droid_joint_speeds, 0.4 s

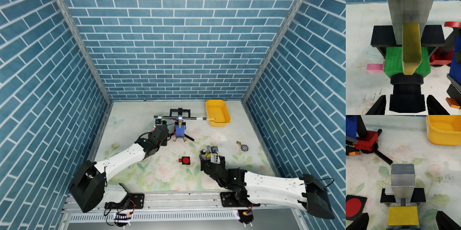R joints 67 51 19 -18 47 41, 198 -157 94, 84 11 -53, 13 -99 0, 87. L joints -40 77 50 -20 -24 -27, 318 124 141, 73 -10 -68, -9 -100 5, 54. Camera -127 61 877, 64 -2 -77, -2 -100 1

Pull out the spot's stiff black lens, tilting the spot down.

[0.00, 0.00, 0.00, 0.00, 0.00, 0.00, 0.04, 0.00, 0.00, 0.00, 0.00, 0.00, 0.00, 1.00]
